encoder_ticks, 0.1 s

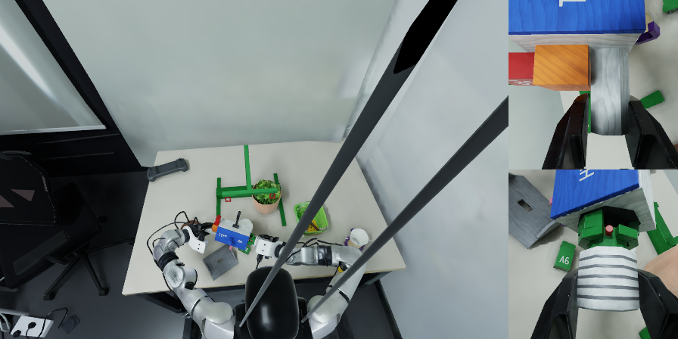R joints -84 -61 77 -37 73 36 -22, 279 8 138, 56 62 -55, 82 -33 46, 41. L joints -65 55 -29 83 -5 -91 -63, 346 199 148, 47 -73 -49, -44 29 -85, 24. Camera -59 41 1023, 62 -3 -78, -6 -100 -1
1092,1353,2921,1628,2878,2454,1793,41,1308,2679,1722,2989,1993,1008,1335,24

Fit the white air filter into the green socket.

1084,1377,2918,1642,2889,2463,1783,0,1309,2679,1722,2989,1993,1009,1337,0
